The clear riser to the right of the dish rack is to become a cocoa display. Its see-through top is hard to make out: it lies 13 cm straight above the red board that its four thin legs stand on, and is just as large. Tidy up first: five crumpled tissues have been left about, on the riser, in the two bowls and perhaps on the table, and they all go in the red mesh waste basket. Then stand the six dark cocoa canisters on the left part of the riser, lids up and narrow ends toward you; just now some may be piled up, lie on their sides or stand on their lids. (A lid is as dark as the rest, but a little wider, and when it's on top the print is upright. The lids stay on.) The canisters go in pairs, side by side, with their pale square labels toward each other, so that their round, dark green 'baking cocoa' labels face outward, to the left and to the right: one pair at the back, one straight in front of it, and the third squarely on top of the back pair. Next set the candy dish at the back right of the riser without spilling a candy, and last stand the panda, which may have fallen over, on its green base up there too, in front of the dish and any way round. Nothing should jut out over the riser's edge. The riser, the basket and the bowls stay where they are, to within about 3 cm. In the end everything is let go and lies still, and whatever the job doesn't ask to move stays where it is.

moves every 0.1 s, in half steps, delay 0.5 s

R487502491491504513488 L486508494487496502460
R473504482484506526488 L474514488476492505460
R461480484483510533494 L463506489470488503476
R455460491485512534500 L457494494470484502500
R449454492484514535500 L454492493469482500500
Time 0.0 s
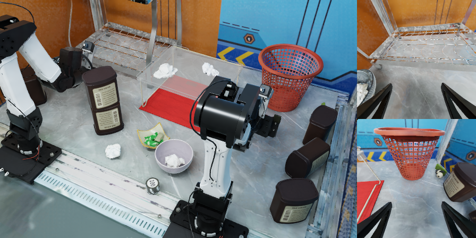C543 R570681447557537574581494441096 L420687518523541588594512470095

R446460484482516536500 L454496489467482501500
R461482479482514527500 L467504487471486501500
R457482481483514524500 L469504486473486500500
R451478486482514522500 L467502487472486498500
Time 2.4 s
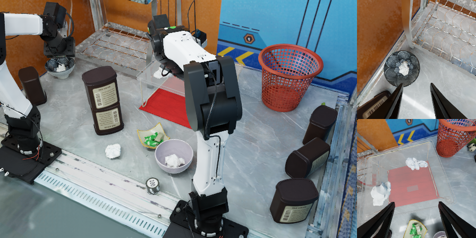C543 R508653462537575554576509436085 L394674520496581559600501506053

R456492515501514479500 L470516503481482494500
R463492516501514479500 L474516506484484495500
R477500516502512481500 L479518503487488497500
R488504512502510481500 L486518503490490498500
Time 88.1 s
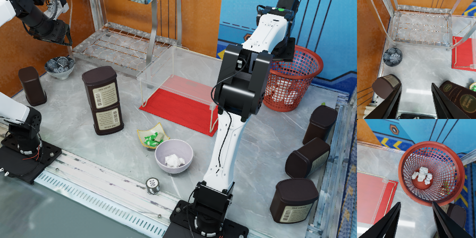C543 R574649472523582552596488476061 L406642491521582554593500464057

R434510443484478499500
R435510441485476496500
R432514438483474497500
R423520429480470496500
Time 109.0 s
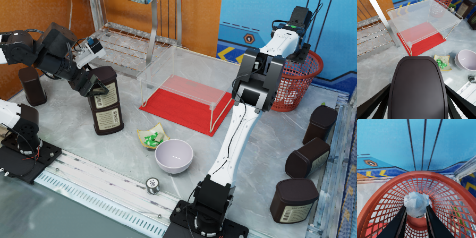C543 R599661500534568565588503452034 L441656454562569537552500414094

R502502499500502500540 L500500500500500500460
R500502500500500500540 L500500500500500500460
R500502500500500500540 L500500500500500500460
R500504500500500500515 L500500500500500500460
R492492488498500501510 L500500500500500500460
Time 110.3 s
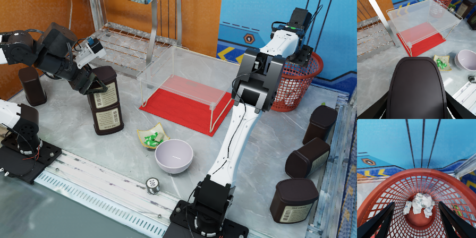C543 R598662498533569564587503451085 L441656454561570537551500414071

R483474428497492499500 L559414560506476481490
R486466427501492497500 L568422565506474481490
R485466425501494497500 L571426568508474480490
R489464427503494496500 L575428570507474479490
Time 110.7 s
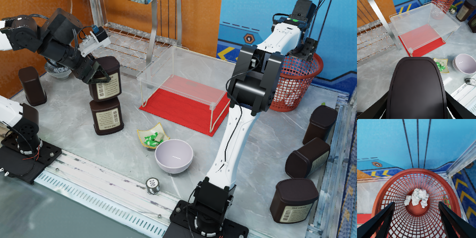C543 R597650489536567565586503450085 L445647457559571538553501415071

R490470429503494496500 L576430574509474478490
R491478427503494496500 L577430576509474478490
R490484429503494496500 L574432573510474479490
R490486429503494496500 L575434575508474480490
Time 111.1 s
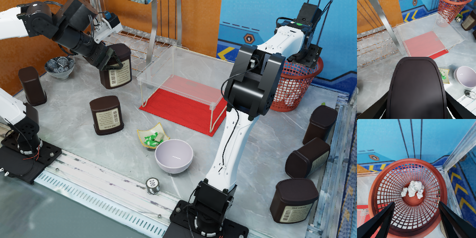C543 R596650478535569563586502449085 L454641464555572543561501420071

R491488431505494496500 L575436575509474482490
R492490433505494496500 L569440573509474482490
R492494433505496496500 L567446572508474485490
R492496435504496494500 L562452572507474488490
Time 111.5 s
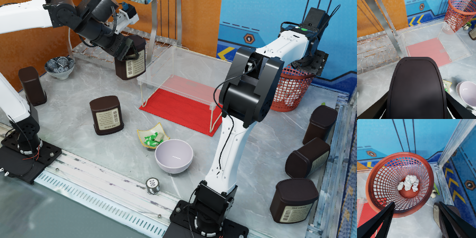C543 R597649465537570561585502447085 L466639475550572548569501427071

R491498437502496495500 L559452571507476488490
R493500436502496495500 L556456573509476487490
R494502438504498494500 L552460575509474487490
R493506436503498496500 L550462575509474487490
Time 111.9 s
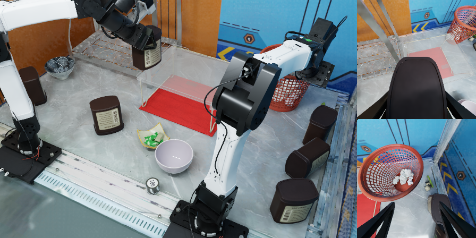C543 R598651455538570560584502446085 L477637484547571552574500433071

R496510437503498496500 L548470579508474485490
R499514438504500494500 L541478583510474484490
R495512449504498494500 L530478570510476484490
R499518458504498494500 L520492559511480486490
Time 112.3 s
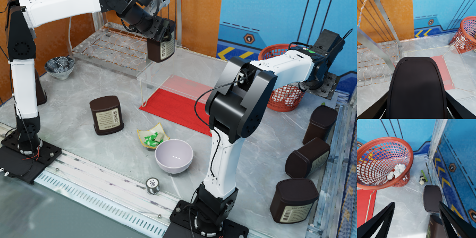C543 R600653443541570558582501442085 L488636495543570557580499440071

R506520466504498494500 L517502548510484484490
R509528478503498496500 L513506536511488486490
R508532489 L512512530511490486490
R504526505503494496500 L511506523510490488490
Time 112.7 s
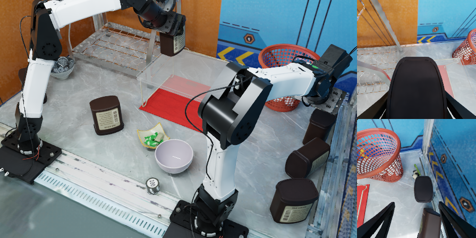C543 R602658434543571556579500439085 L496638505540569560584498446071

R501534511500492500500 L510494520510492488490
R495530507499492503500 L509480518510492488490
R489520505499492503500 L507482514508492489490
R485510501501492502500 L502484513505492493490
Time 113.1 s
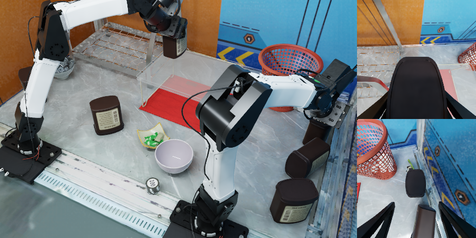C543 R604662428546570554577500436085 L497645510537569562587498450071

R483510502501492502500 L501486511506492495490
R482510500499492503500 L500492509503494496490
R484508499499494503500 L497498508502494499490
R484508499499494503500 L496504506502494499490
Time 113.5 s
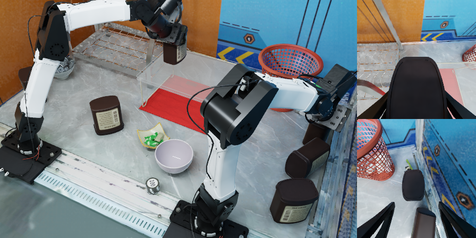C543 R607666429546570554576499436085 L497650511536570561587499450071

R484508499499494503500 L496508506501494502490
R484508499499494503500 L495508504501494502490
R484508499499494503500 L495506504499494503490
R485508501499494503500 L495506504499494503490
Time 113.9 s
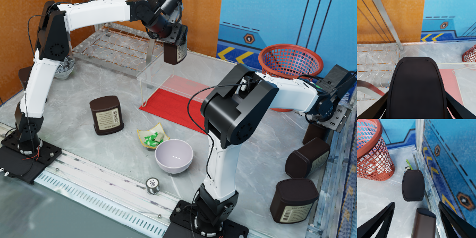C543 R607666429547570555577499436085 L497650511536570562587499450071

R487502502 L495506504499494503490
R491498500 L495506504499494503490
R493498499 L495506504499494503490
R493498499 L495506504
R493496499 L495506503
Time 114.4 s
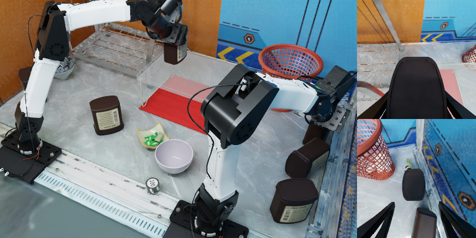C543 R606667429546570555577500436085 L497650511536570562587499450071

R495496498 L496506502
R495496498 L496506500
R494496501 L497506499
R494496501 L497506499
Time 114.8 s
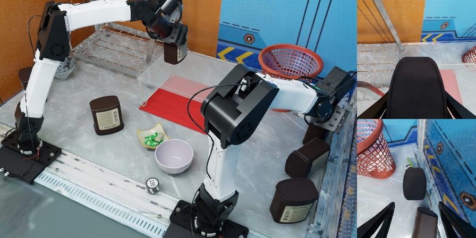C543 R605668429545570555578500437085 L497650511536570562587499451071

R493496499 L497506499
R495496498 L497506499
R495496498 L497506499
R495496498 L497506499
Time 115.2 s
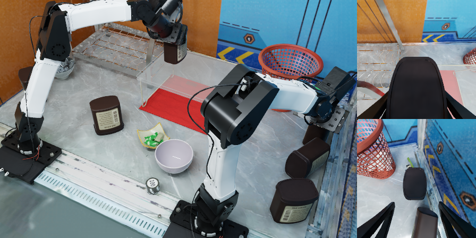C543 R605668429545570555578500437085 L497650512535570563588499452071

R495496498 L497506499
R494496501 L497506499
R494496501 L497506499
R495496498 L496506497
R496496497 L496506497
R496496497 L497506499
R495496498 L497506499
R495496498 L497506499
R495496498 L497506499
R496496497500498500510 L498506496498500501514
R496496497500498500510 L498506496498502501513
R497496499500500500506 L501506493498502501511
R497496499 L506504490
R497496499 L501496488499502503500
R499496498 L497488484498502505500
R499496498 L493464481496502506500
R499496498 L490440480
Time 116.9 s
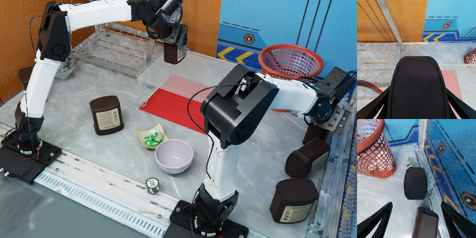C543 R605668429544571556578500438094 L497651512534570563588499453082

R499496498 L492420470499500498500
R499496498 L491416460501498497500
R499496498 L494422456503496496500
L481452438502494495500
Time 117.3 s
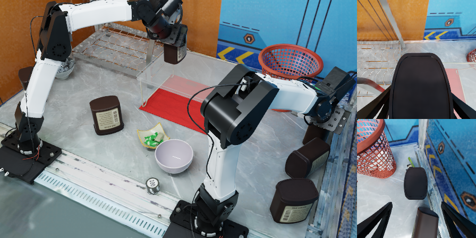C543 R605668429544571556578500438094 L495651511531572562588501453082

L462480427502492495500
L458492434500492496500
L450466449506490486500
L442452464510488479500
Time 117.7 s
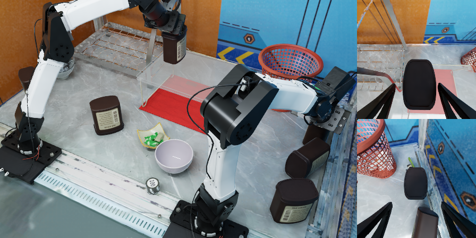C543 R605667429544570556578500438094 L494638509532571563589500455082

L424466464509486482500
L449466474508490485500
L453472476508490485500
L447482475507490488500
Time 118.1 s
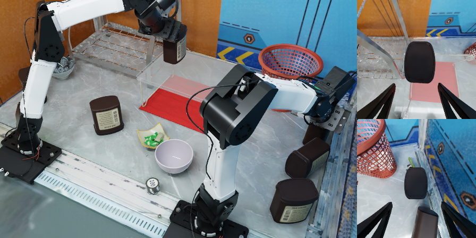C543 R605667429544570556578500438094 L489640499526574562591503458082

L426496467506488490500
L443482475505492488500
L444478476509490487500
L440484478507490488500
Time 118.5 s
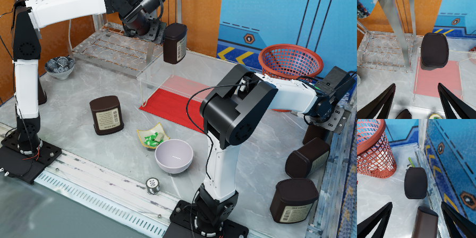C543 R605667429544571556578500438094 L477639495523572566594502465082

L422500474507488492500
L440492478506492490500
L441490480508490489500
L437494480508488489500
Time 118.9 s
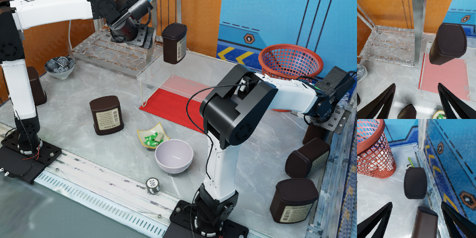C543 R605667428544571555578500438094 L467642492519572567595503470082

L421504476507486492500
L438496482507490492500
R502498499 L436496483507490492500
R503498501501500497500 L430504481506490495500
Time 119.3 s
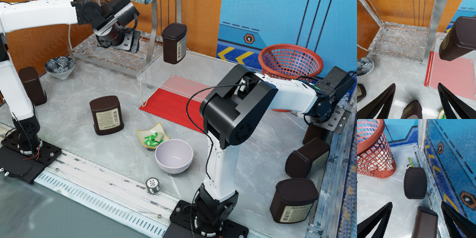C543 R605667428544571555578500438094 L455643488515571569597503476082

R503496501 L415514477505488497500
R503496501 L434506483505490497500
R505502506 L430504485505488497500
R508508512503498496500 L424510486505486497500
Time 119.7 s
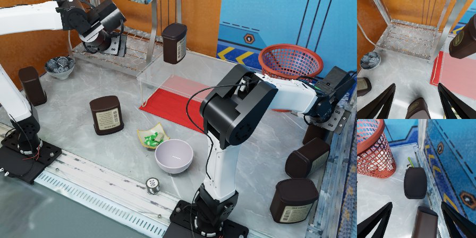C543 R605667428544571555578500438094 L446645485512569571598502482082

R512514514 L408518481506484499500
R513516514 L426510485506486499500
R512526516 L429510486506486499500
R514534520 L422516487506484499500
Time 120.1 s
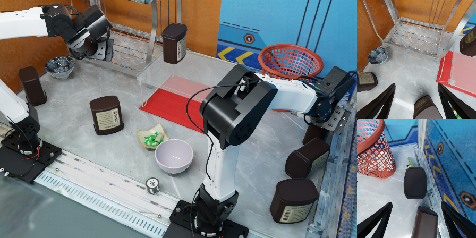C543 R605667428544571555578500437094 L435647482509568572599502487082

R513538522 L406524481504482500500
R510534520 L426514485504486500500
R511532522 L429514486506486499500
R513532522 L424520486505484502500
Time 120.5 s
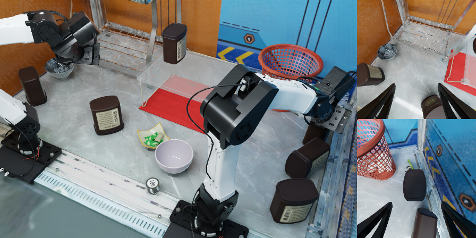C543 R606667429546569556578499437094 L424650480504567574600502494082

R515538526 L409528482505480502500
R511532522 L431516487504486500500
R513528522 L432518489504482500500
R515528526 L426522490504478500500
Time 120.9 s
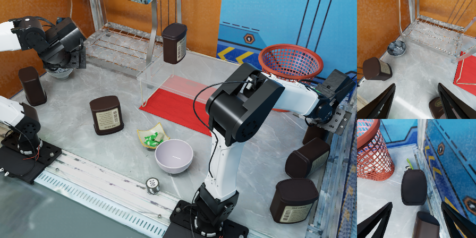C543 R608670431546569556578499437094 L412652478498565576600500502082

R518532527 L417532490505476502500
R519538529 L412532494506470499500
R519532531 L420530499506468499500
R519522529 L446524504504478500500
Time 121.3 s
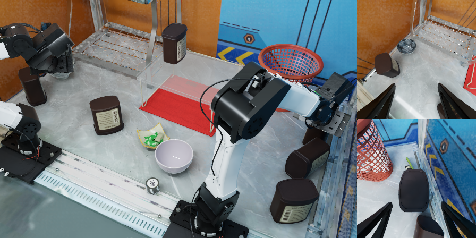C543 R609674433545570556578500437094 L401654476492564577599499512082

R518516527 L465522510504486500500
R519510524 L477520516504492498500
R519510524 L477522516504492498500
R516508523 L486516516505498497500
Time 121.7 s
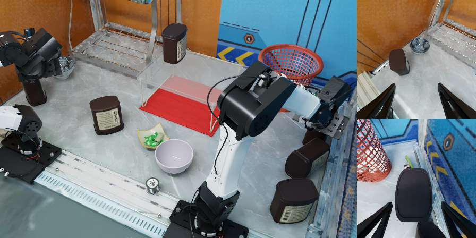C543 R610679435544571555578500437094 L388659475479562575596498529082

R514506524 L495514513505502497500
R513504522501498497500 L499514512505504497500
R514506520 L501514511503504496500
R511508519 L498514510503504496500
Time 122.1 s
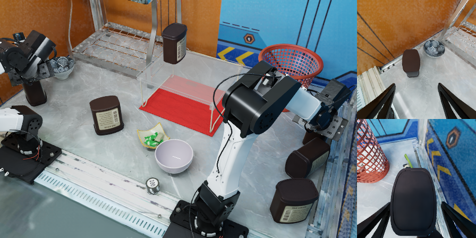C543 R611682436544571555578500437094 L379663476466561571590499543082

R511510517 L497512508504504498500
R511510517 L499514507504506498500
R511508517 L502510508504506498500
R511506517 L506506508504506498500
